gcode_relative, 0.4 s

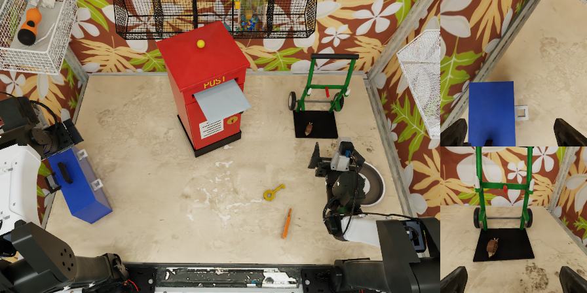R 360 -315 123, 98 -15 -15, -14 -99 8, 92. L 348 477 186, 46 27 -85, 53 -85 2, 92. Camera -5 10 855, 45 2 -89, 1 -100 -2

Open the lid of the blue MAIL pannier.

T2 G91 G1 X-7.0 Y7.6 Z-1.5 A-0.5 B1.7 C1.3 S92.4
